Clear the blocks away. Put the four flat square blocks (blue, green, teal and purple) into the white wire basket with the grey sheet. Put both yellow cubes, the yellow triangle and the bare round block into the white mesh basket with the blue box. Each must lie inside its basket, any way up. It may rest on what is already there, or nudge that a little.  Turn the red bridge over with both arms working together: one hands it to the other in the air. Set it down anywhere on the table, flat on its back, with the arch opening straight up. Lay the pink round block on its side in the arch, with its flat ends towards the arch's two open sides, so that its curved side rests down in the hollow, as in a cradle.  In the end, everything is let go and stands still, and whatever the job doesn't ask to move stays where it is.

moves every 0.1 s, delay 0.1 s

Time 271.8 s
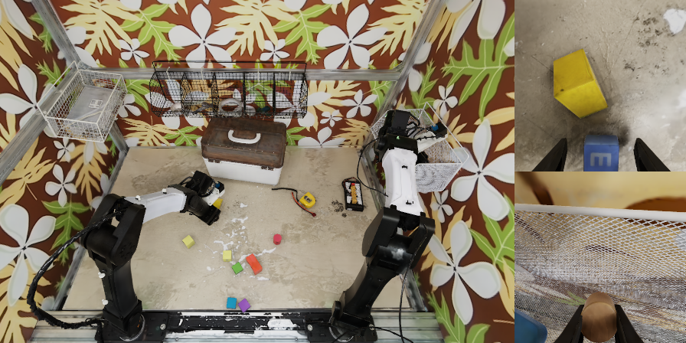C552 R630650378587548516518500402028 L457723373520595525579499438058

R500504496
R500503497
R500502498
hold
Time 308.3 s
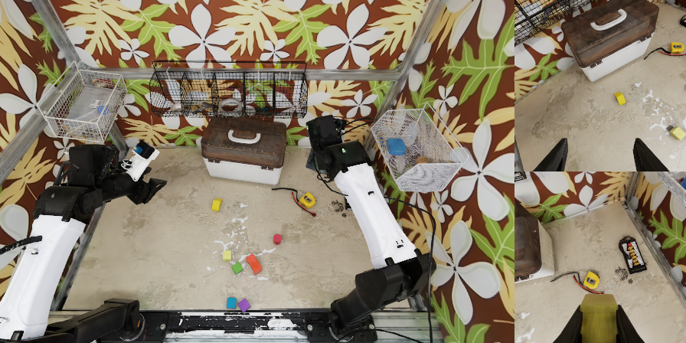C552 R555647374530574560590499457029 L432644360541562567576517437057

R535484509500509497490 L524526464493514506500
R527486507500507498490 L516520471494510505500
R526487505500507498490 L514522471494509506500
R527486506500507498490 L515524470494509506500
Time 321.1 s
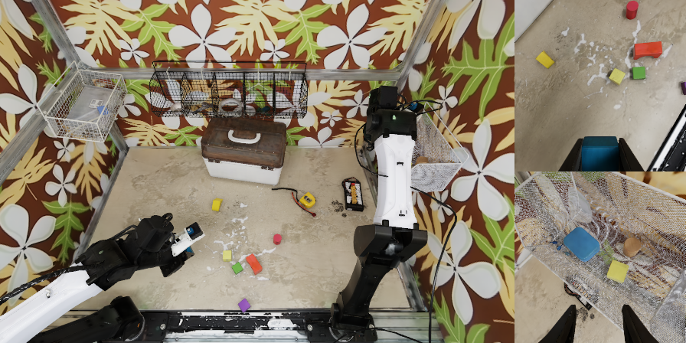C552 R601636378562569537555495417044 L451681323541582540551516415029

R467487502503483503500 L475464526509489493490
R472489501503486503500 L482466521509492493490
R468493500503487503514 L483466521509493493490
R463497500504488503514 L482466522509492493490
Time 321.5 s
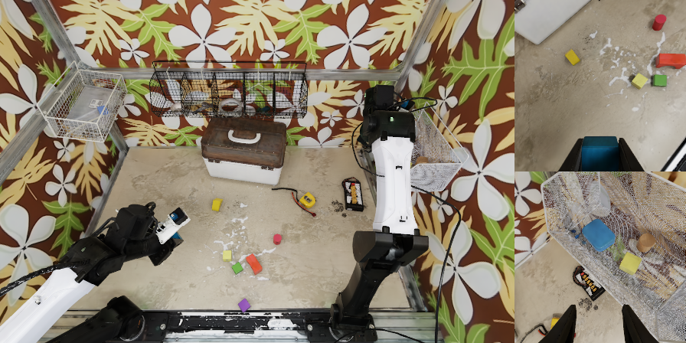C552 R594635378555571543565495424047 L443675330539578549562517424028

R455501500504487503507 L477462526510490493490
R463497502505490503500 L483466522510493494490
R466498502506493503500 L484466522510493494490
R466501502507495503500 L483465524510492494490
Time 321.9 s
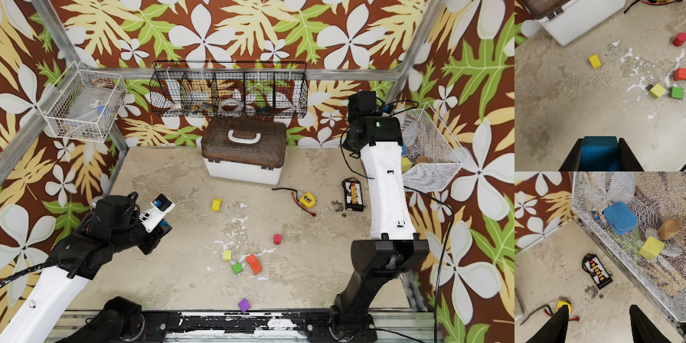C552 R582638378549573547574494433058 L435668337536573558572517433028

R461507501507496504500 L477460529512489493490
R469501501508498503500 L483463525512492494490
R471499501509499503500 L483462525512492494490
R471500501509500502500 L482461527512492494490
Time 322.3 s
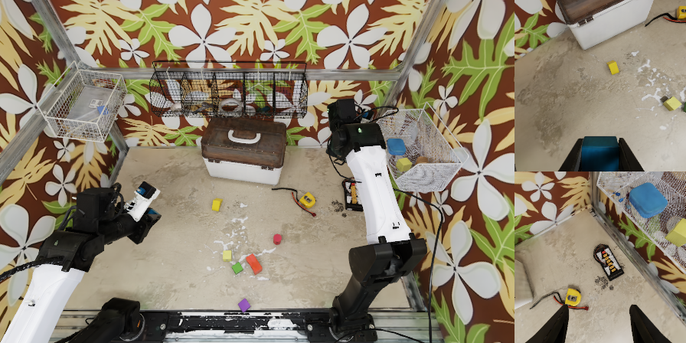C552 R571643378544575550578495438058 L428663343532569564581516443028

R466503500508499502500 L476456532514489494490
R472500500508500502500 L482459527514492495490
R474500500508501502500 L482459527514492495490
R473501500508501502500 L479457528514490494490
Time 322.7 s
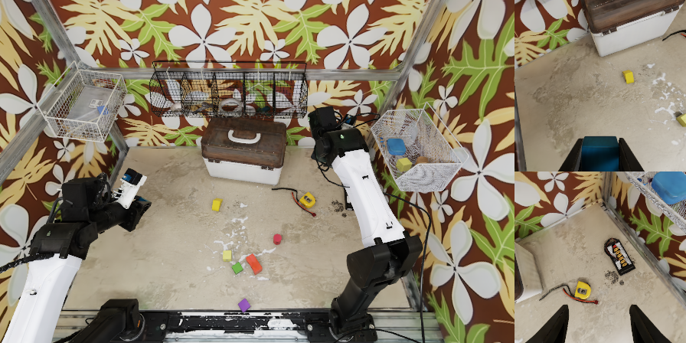C552 R561648379542575552580496441058 L421657350528565571587515453028

R467504499507500502500 L474453532514488493490
R473502499507500502500 L480458527513490495490
R474503500507501502500 L479458527514490495490
R472506500506501502500 L477457527514489495490
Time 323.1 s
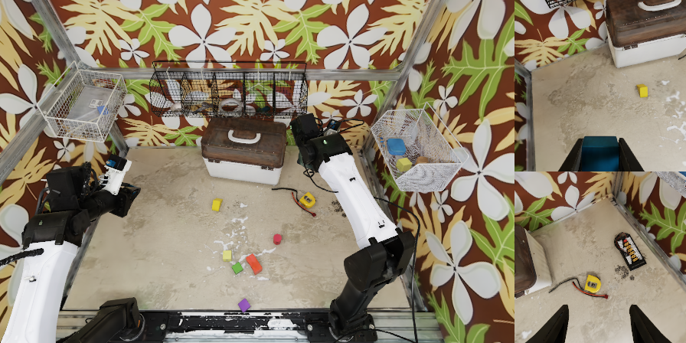C552 R551652378540574554582498443058 L413650357522560577592512464028

R466509500506500502500 L471453531514487494490
R472508501505500502500 L477456527514489495490
R472512503504501502500 L477456526514489496490
R471515504504501501500 L475455526514489496490
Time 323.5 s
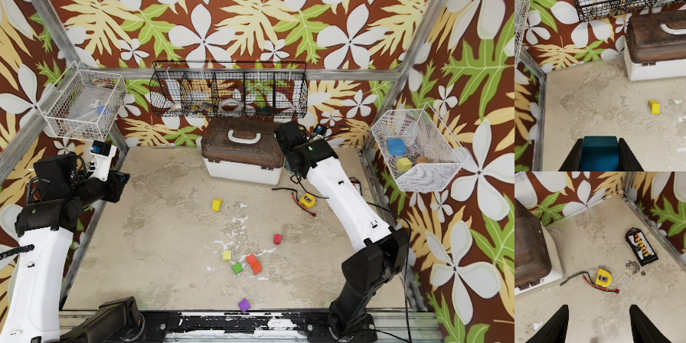C552 R542654378537573557584500445058 L406644364516555582597509476028

R465519503503500501500 L469451530515487495490
R470516502 L474456526514488497490
R471515503503500501500 L475457525513488497490
R471515503503501501500 L472455525513487497490
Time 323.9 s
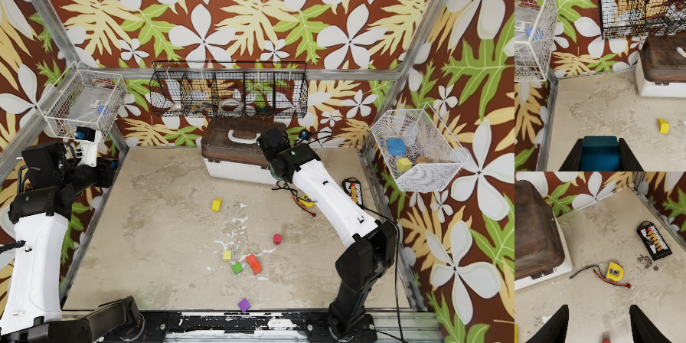C552 R532659378535573558585501448058 L399637372510551586599505486028

R465517502503500501500 L465450529514485497490
R471515502 L469457523513487498490
R471514502503500501500 L470458524513487498490
R470512502504500502500 L470458525514486497490
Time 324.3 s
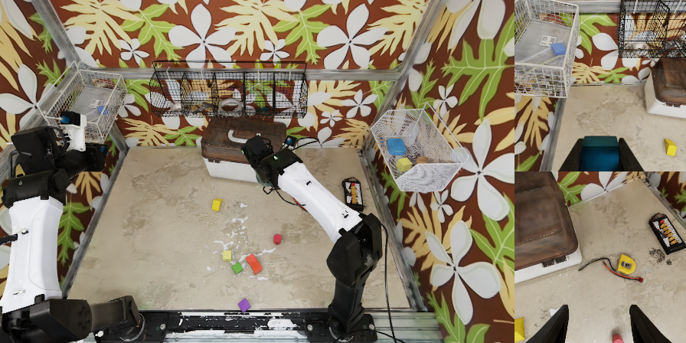C552 R523665378533574558586501450058 L392630379503546589600500496028

R464513502505499502500 L465453530515484497490
R469511502504499502500 L470458525514486498490
R469510503504500502500 L470459526514486497490
R468509504505500502500 L469459528515485497490
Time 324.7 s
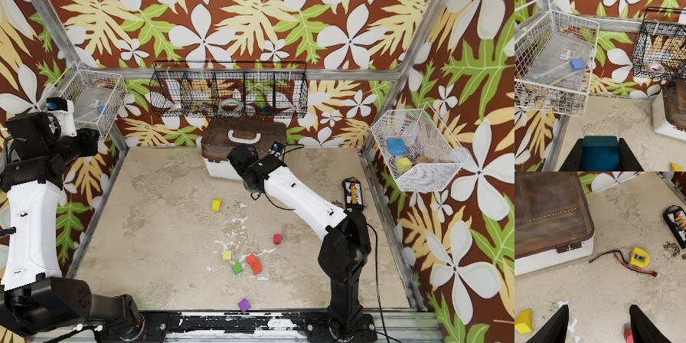C552 R513671378531574559588501453058 L385625387495542590600496507028

R463511503505499502500 L466456533517483496490
R469510501504499502500 L470461527515486497490
R469510502504500502500 L471463528516485496490
R467510503504500502500 L471462530518485496490
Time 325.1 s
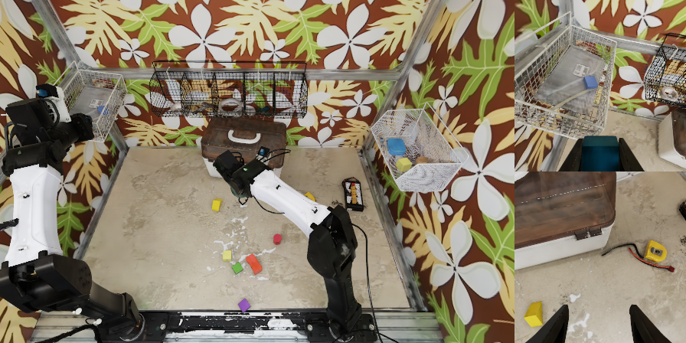C552 R503676378529574561589502455058 L378621397487538592598489518028

R461512503504499502500 L469459536520484495490
R470511500503499501500 L476464528517487497490
R470512499503499501500 L478465529518487496490
R468512500503499502500 L478465531519486495490
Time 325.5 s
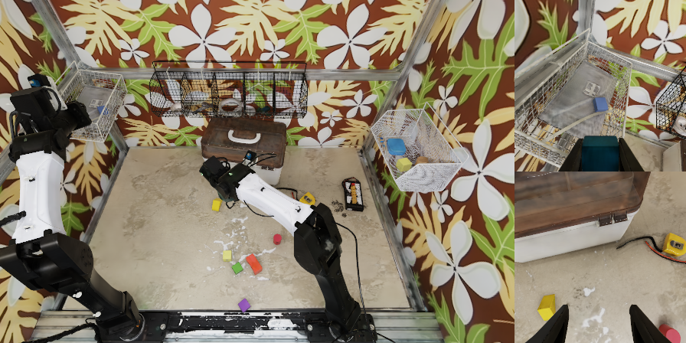C552 R493681379526574562590503458058 L371619407478532592594482528028

R461513501504499502500 L478462537521485495490
R457518500503498501500 L479466538521485494490
R457519499503498501500 L480469535520486494490
R460518498503498501500 L480469530520486494490
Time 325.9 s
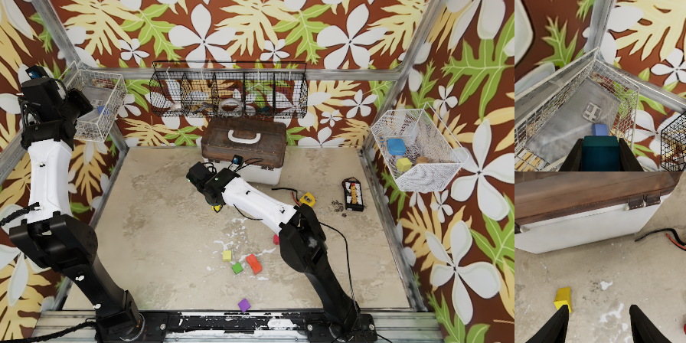C552 R481686379523574564592506461058 L366617420470525592589473536028

R463520498502498500500 L483467524519487496490
R464521498502498499500 L485468519518489497490
R469521498 L489469513516490498490
R475527497500498497500 L490472510514492498490
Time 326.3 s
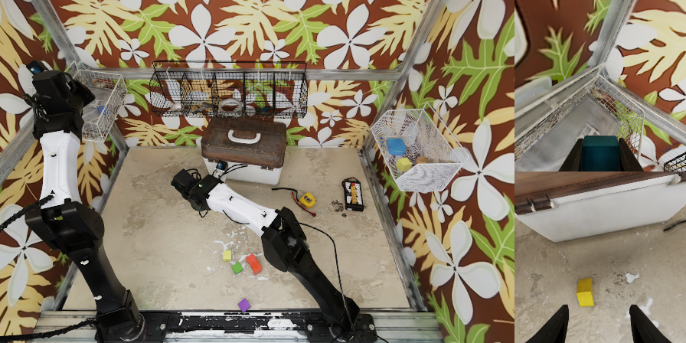C552 R468693380519573566593508464058 L362616429463519591584464541028

R480530497499497496500 L492474507512493499490
R484529498499497495500 L493477506511494499490
R486524498499497496500 L495482503509494499490
R489520497499496496500 L496486502507495499490
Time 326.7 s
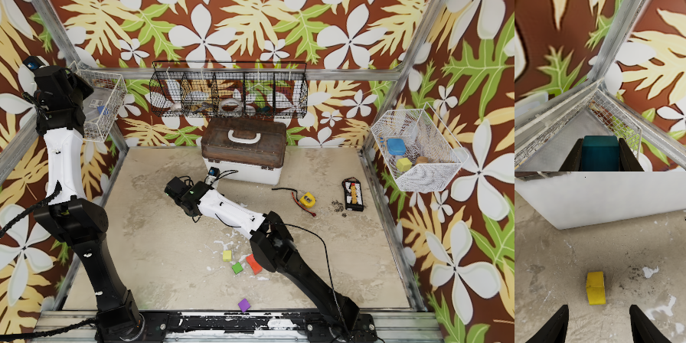C552 R462702381519574565594506466058 L360612433459513590581460542028

R492517496498496496500 L496487501506496499490
R493515497498496496500 L496485501506496500490
R493516496498497497500 L497485500506496500490
R494516496498497497500 L497486500506496500490
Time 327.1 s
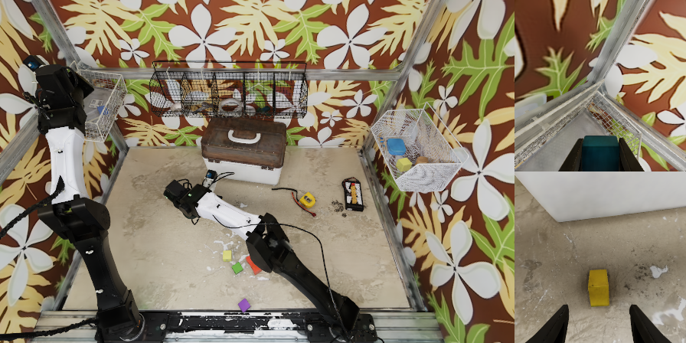C552 R460707382519574564595503468058 L360612434458513590580458543028

R494514496498497497500 L497488499506497500490
R494513496498497498500 L497488500506497500490
R494513496498497498500 L497488500506497501490
R495513495498497498500 L498487500506497501490
